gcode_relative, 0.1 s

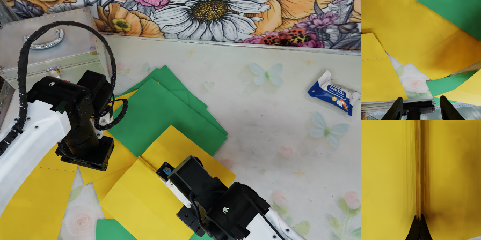R 237 -18 100, 15 22 -96, 81 -58 -1, 2. L 306 218 125, -18 3 -98, -17 -99 0, 51. Camera 149 3 772, 40 3 -92, 8 -100 0

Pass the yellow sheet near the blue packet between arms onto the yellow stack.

T1 G91 G1 X0.4 Y-0.2 Z0.0 A0.0 B0.0 C0.0 S0.0
T2 G91 G1 X5.6 Y-10.9 Z1.5 A-0.1 B0.1 C7.8 S51.8
